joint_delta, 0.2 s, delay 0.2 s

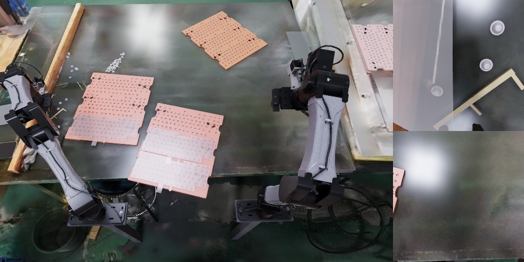R joints -13 76 99 -85 -5 -12, 273 -358 307, 47 -1 -88, -1 -100 0, 92. L joints 34 147 141 -75 1 22, 440 601 50, 12 8 -99, 20 -98 -5, 21. Camera -194 -45 932, 51 -2 -86, -2 -100 1

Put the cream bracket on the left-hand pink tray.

L502508503486499507499
